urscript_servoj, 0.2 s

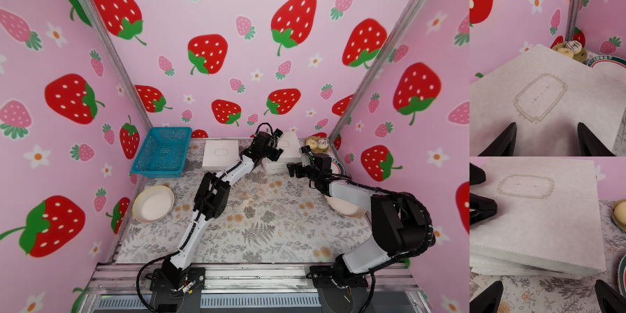R joints 8 96 50 13 -4 -3, 460 -235 112, 82 18 -54, 21 -98 0, 95. L joints -37 143 124 -6 12 6, 540 -137 151, 59 -69 -41, -76 -65 0, 64. Camera -51 89 798, 64 -1 -77, -1 -100 0
servoj([0.1327, 1.6839, 0.8763, 0.2353, -0.0711, -0.0506]) # right
rq_move(0) # right
servoj([-0.6476, 2.4971, 2.1727, -0.1103, 0.2016, 0.1016]) # left
rq_move(83) # left

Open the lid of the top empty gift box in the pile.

servoj([0.1381, 1.7022, 0.8971, 0.2262, -0.0549, -0.0457]) # right
servoj([-0.6475, 2.5047, 2.1321, -0.0727, 0.2008, 0.1038]) # left
rq_move(84) # left
